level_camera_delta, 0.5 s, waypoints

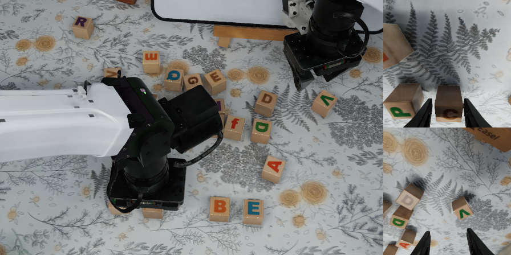R 182 637 447, 1 100 -1, 94 -1 33, 47. L -71 697 266, -2 100 -2, 100 2 -7, 41. Camera 724, -1 87 49, 100 2 0

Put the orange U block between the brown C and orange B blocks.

R501500500499500501501 L481437553501502499501
